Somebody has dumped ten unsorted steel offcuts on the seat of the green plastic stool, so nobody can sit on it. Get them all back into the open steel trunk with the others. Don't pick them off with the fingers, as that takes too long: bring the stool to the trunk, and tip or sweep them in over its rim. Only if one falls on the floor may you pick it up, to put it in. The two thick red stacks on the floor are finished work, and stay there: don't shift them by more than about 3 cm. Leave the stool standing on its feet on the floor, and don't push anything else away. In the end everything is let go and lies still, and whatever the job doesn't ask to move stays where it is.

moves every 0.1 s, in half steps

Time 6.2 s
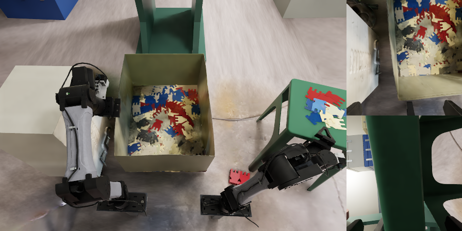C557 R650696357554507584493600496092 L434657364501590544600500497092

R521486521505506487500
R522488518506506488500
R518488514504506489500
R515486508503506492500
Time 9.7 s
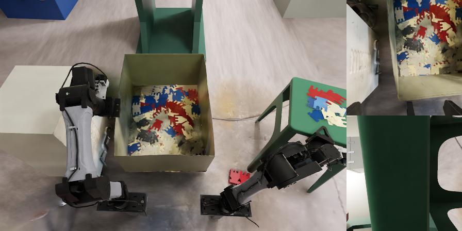C557 R653691360557506582495600496025 L434657364501590544600500497092

R493340494524500458490
R491350495523498456490
R487318495527498445490
R485326496524498442490
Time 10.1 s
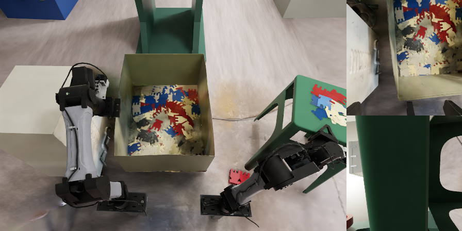C557 R654686359558506581491600499025 L434657364501590544600500497092

R485336496523498441490
R485350496520498440490
R485324496520498440490
R485332496519498442490
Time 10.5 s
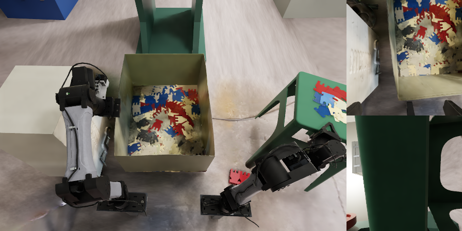C557 R654682359558505581492600500025 L434657364501590544600500497092

R485336496519498442490
R485346496520498440490
R485320496519498438490
R485330496518498440490
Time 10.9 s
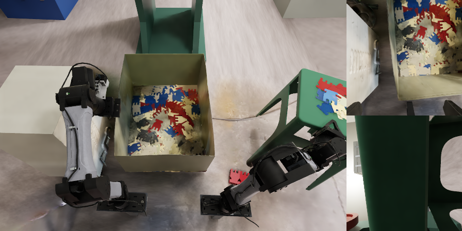C557 R654677360558504581492600501025 L434657364501590544600500497092

R482336495518498440490
R480346494517498439490
R481356493518498440490
R475332499516496446490
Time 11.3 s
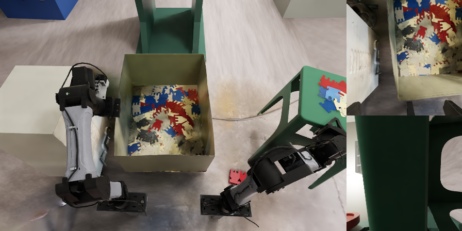C557 R654674359558503581493600501025 L434657364501590544600500497092

R476336500516496446490
R475340499516496446490
R477356498517496443490
R473344504515494448490
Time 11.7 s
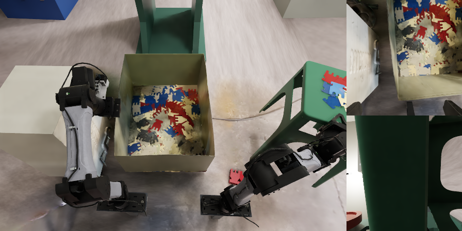C557 R654666359558501581495600502025 L434657364501590544600500497092

R453330513513490454490
R455340513513492454490
R456356510514492451490
R448346511515490448490
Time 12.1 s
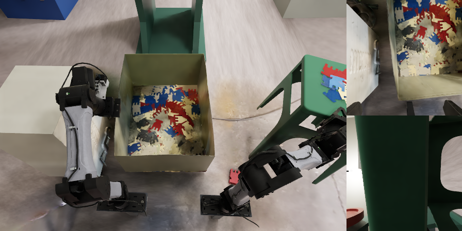C557 R650658361555502583494600502025 L434657364501590544600500497092

R438344514516488450490
R446356508515492453490
R433350512518488449490
R451362508518492449490
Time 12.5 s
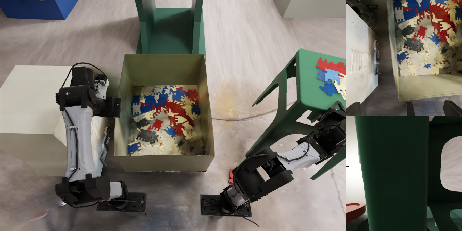C557 R643652364552501586494600502025 L434657364501590544600500497092

R437364508519488451490
R423362510519486451490
R434372505519488451490
R425370509520486453490
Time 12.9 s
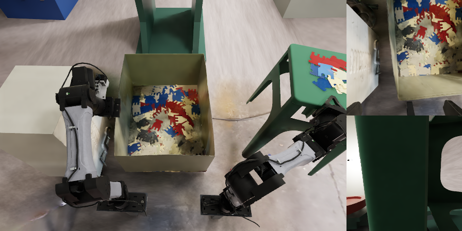C557 R635646366547501588495600502025 L434657364501590544600500497092

R416372509520484453490
R406374507521484455490
R402376504521484455490
R399378502522484452490
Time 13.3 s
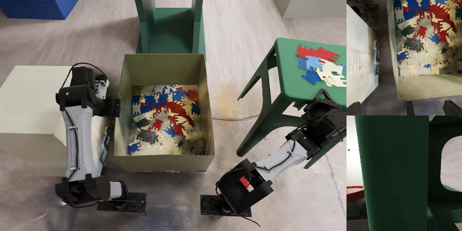C557 R623639368540498592497600503025 L434657364501590544600500497092

R402382500523486451490
R409392499523488451490
R412400496523492451490
R415408494524496449490
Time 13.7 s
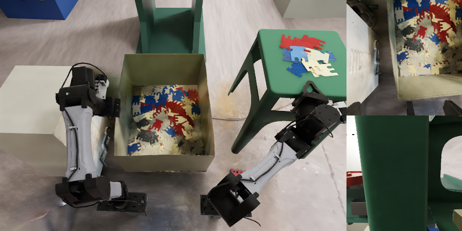C557 R607630369530493595503600507025 L434657364501590544600500497092

R421416493524500449490
R429422490526506448490
R434428487529512449490
R448434485530518450490
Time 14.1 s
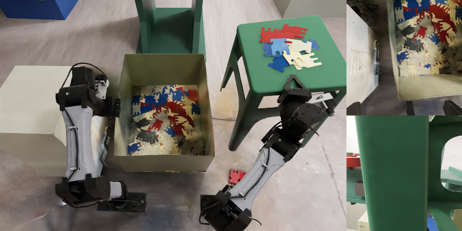C557 R590623369521486597513598511025 L434657364501590544600500497092

R453434480531524450490
R454430478536530450490
R459428475539534451490
R457428470539536451490
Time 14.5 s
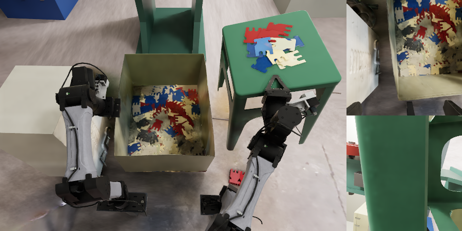C557 R577623368519483597522597513025 L434657364501590544600500497092

R453426462541536452490
R459424460544536453490
R460436463540534454490
R462448467538532455490
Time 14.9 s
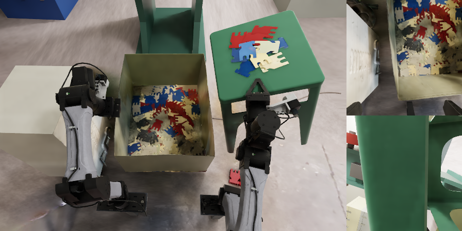C557 R565626367519482596534593511025 L434657364501590544600500497092

R466454470535530457490
R470468479532526456490
R475472485530524457490
R477476489530520457490
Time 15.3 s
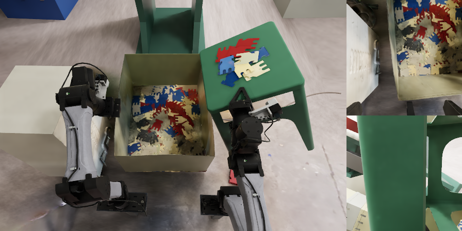C557 R555637366518488598548588502026 L434657364501590544600500497092

R475474490532518456490
R471468490537514456490
R474452488543512460490
R476436487546508467490
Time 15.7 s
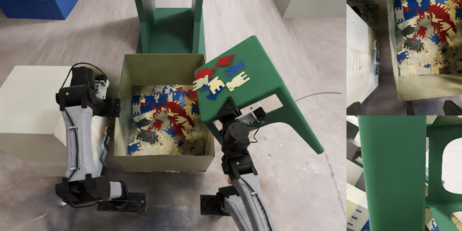C557 R549650367515495599561579494026 L434657364501590544600500497092

R480426485549506472490
R489418485550506479490
R497420488547506482490
R503428492541508485490
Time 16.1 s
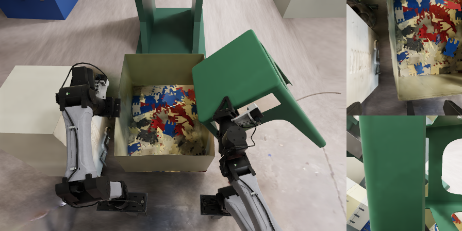C557 R547647366514487598564576501026 L434657364501590544600500497092

R506438493537510485490
R510442502535504490490
R512442512536500496490
R527434529538492506490
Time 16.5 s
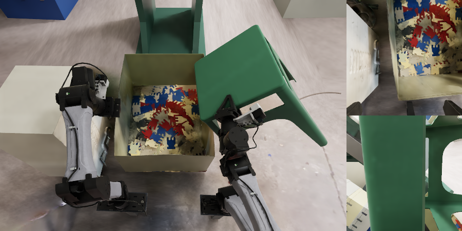C557 R549645367516483597563577503026 L434657364501590544600500497092

R544426546542486518490
R533426542541484516490
R533418537541482516490
R533402533545482512490
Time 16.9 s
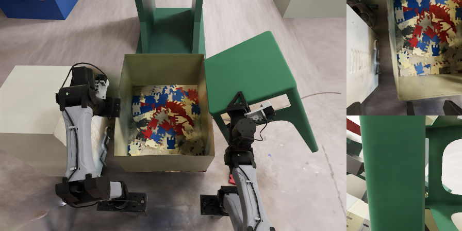C557 R561651374522489597551586498026 L434657364501590544600500497092

R540386532552482511490
R548376535555486509490
R555370532559492507490
R534356515563494497490
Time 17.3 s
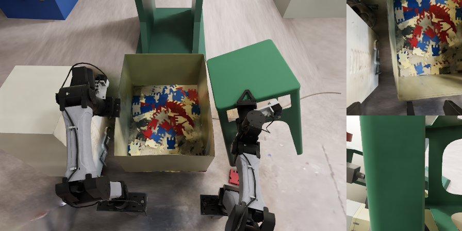C557 R570657382521498598535594495026 L434657364501590544600500497092

R512346501565494487490
R495338489566494480490
R488336488564494476490
R488340488564496476490
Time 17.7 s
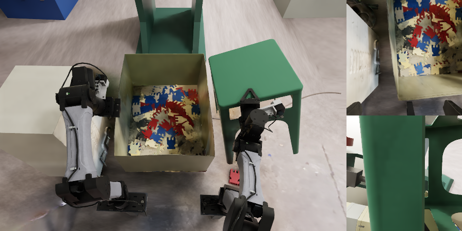C557 R572656383521496598532595497026 L434657364501590544600500497092

R492346488561498475490
R520364499558502483490
R543388511554504492490
R558410519551502500490
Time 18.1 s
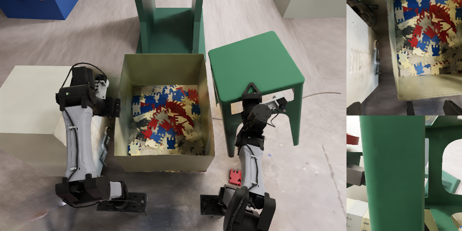C557 R574653388518493598531595501026 L434657364501590544600500497092

R567424519549504505490
R565434520548506508490
R559434521548504508490
R550426521552500506490
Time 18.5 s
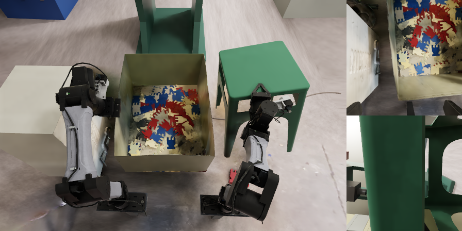C557 R587663394525500597518598495026 L434657364501590544600500497092

R546420518555498503490
R543418515557498499490
R541414512558498497490
R537422507558500492490
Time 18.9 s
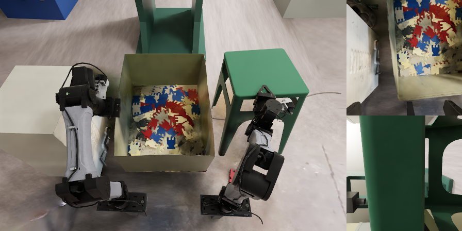C557 R595672400527504596506600494026 L434657364501590544600500497092

R535432503559500490490
R528434498558500486490
R516448492555500485490
R506458484551500482490
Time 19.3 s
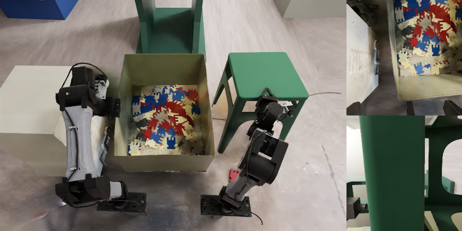C557 R601681404528502596502600497026 L434657364501590544600500497092

R497462479552500480490
R491476476547500482490
R488492470540500486490
R486504467534502488490
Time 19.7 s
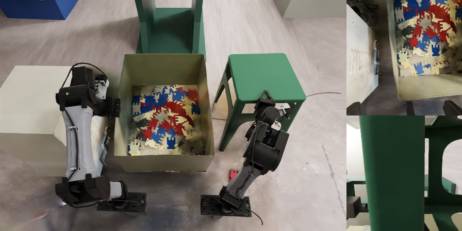C557 R602688406528498596504600501026 L434657364501590544600500497092

R485486463532502489490
R485482465527502492490
R485488465519502493490
R483500468513500494490
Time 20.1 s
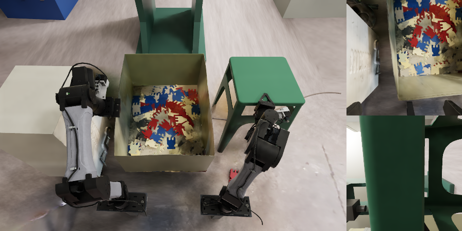C557 R603692405529499596501600501026 L434657364501590544600500497092

R483502468513500494490
R484510470509500496490
R484518472505500497490
R484526472502500499490
R484532472500500500490
R487536473498500501490
R485542474495500503490
R485548474493500503490
R485550474493500503490
R485550474493500503490
R485550474493500503490
R485550474493500503490
R485550474493500503490
R485548474493500503490
R487546477493500503490
R490540483493500503490
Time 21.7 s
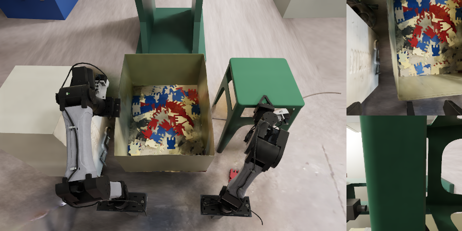C557 R602693403529498596502600501026 L434657364501590544600500497092

R491536491493500503490
R494532496493500503490
R496530500491500504490
R496528502491500504490
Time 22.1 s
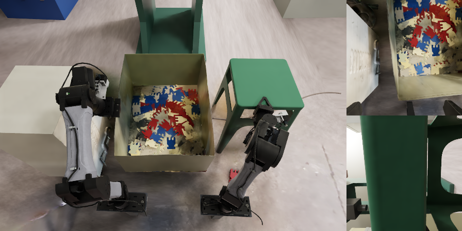C557 R602694402530498596502600502025 L434657364501590544600500497092

R496526502491500504490
R496526502491500504490
R496526502491500504490
R496526502491500504490
R496524502491500504490
R498524501493500503490
R498524501493500503490
R498524501493500503490
R498522501493500503490
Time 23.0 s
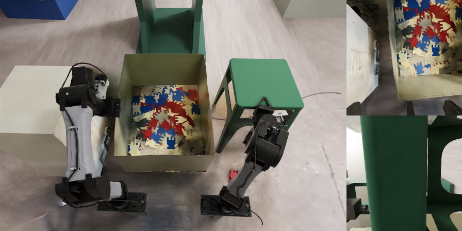C557 R602694402530497595502600502025 L434657364501590544600500497092

R498522501493500503490
R498522501493500503490
R498522501493500503490
R498520501493500503490
R498520501493500503490
R498520501493500503490
R498520501493500503490
R498520501493500503490
R500520500493500503490
R500520500493500503490
R500520500493500503540
R500520500493498503540
R500518500493500503540
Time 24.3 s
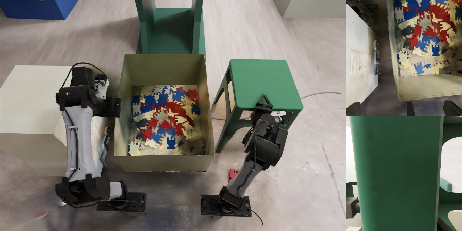C557 R600696403529499596503600500065 L434657364501590544600500497092

R507508497496502506521
R511504495498502505515
R511500495500502504505
R508496494
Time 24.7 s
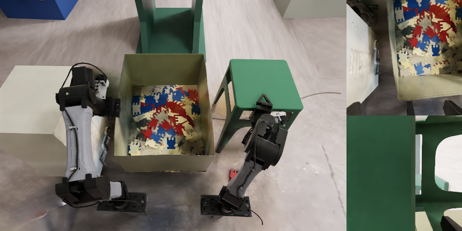C557 R600698403528501596502600498083 L434657364501590544600500497092

R505494496
R503494496
R494488469
R483484442504498500500
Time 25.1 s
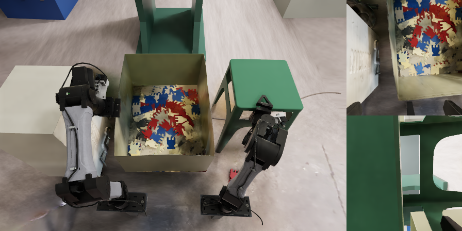C557 R600699402528502596501600497083 L434657364501590544600500497092

R481480445
R479464441507496497500
R476458436509496496500
R474464426507498497500
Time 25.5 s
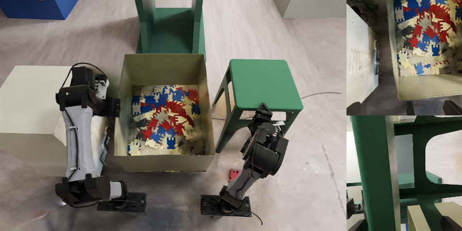C557 R597700390528507596498600494083 L434657364501590544600500497092

R475470428503498501500
R476474436497498504500
R485440454501498502500
R492410473505500497500
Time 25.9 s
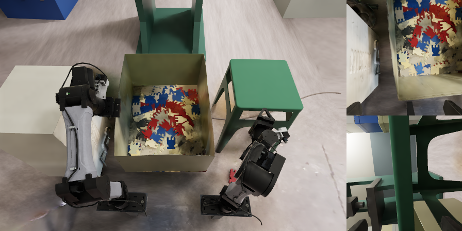C557 R594693380529505596498600495083 L434657364501590544600500497092

R493406490507498497500
R498414501507498497500
R503446505
R502470504
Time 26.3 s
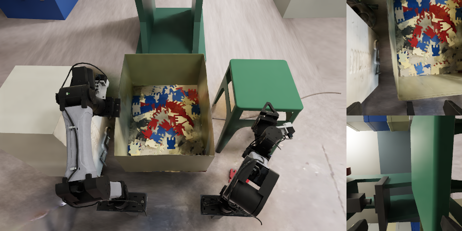C557 R594682379528502596500600498083 L434657364501590544600500497092

R501484502
R501478502
R501472502505500496500
R501468502506500495500
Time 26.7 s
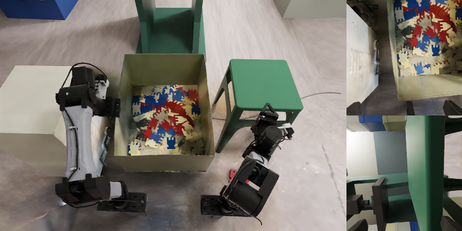C557 R594683379528504596498600496083 L434657364501590544600500497092

R503470501506500495500
R501476502505500496500
R501488502
R500496500
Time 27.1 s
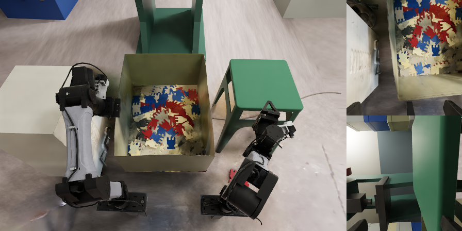C557 R594680380528501596500600499083 L434657364501590544600500497092

hold
hold
hold
hold
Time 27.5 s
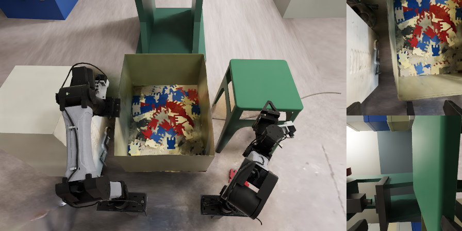C557 R594680380528501596500600499083 L434657364501590544600500497092

hold
hold
hold
hold
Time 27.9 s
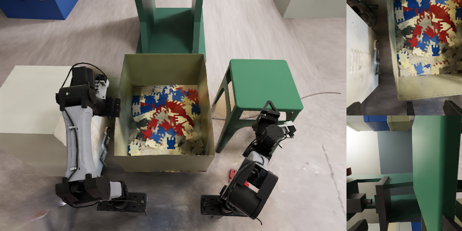C557 R594680379528501596500600499083 L434657364501590544600500497092

hold
hold
hold
hold
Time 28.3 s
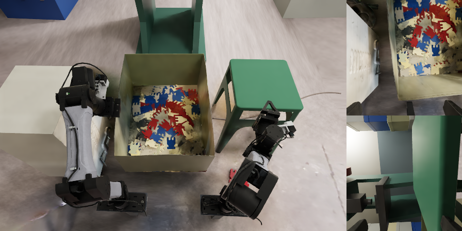C557 R594680379528501596500600499083 L434657364501590544600500497092

done
